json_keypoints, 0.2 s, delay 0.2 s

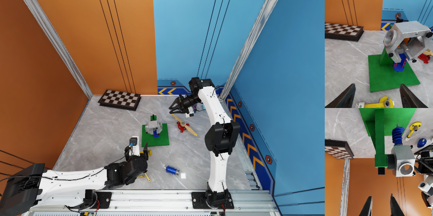R 397 -108 239, -7 81 -59, -100 -7 2, 27. L 235 63 147, 94 -11 -32, -10 -99 4, 68. Camera -54 -64 796, 64 1 -77, 0 -100 -1
{"right": {"points": [405.2, -205.0, 309.9, 420.7, -106.8, 238.6, 373.7, -109.9, 239.8]}, "left": {"points": [122.2, 75.4, 185.3, 230.8, 19.0, 148.3, 239.5, 106.4, 145.1]}}

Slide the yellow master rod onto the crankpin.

{"right": {"points": [403.6, -205.7, 310.9, 419.5, -107.9, 239.4, 373.4, -110.7, 240.3]}, "left": {"points": [114.1, 68.6, 197.9, 211.3, 14.8, 134.2, 232.0, 98.1, 157.6]}}
